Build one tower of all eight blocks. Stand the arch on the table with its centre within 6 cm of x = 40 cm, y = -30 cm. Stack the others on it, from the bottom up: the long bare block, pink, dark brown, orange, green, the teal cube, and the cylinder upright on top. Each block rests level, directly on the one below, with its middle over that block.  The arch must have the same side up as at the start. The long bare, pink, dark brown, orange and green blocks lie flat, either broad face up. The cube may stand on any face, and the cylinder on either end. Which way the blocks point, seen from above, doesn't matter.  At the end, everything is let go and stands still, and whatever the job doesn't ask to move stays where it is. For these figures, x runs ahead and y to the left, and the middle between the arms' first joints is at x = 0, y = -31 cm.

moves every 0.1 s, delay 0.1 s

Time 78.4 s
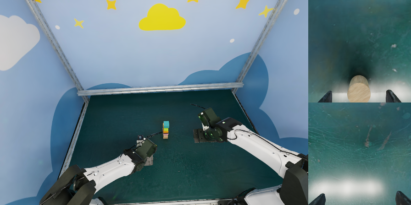C549 R560681338499594535600500503092 L481701321499590544600499505063

L501511501
L501512500
L500513499
L499512499
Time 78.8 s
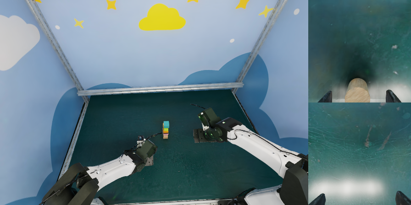C549 R560681338499594535600500503092 L481703322499590544600498505063

L499509500
L500508500
L499507500
L499507499
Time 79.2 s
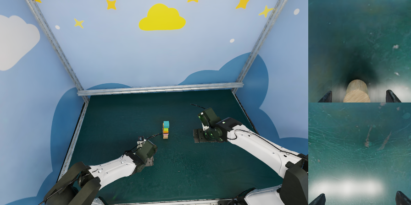C549 R560681338499594535600500503092 L481704322500589545600498505063

L498507499
L498507499
L498505499
L499503499
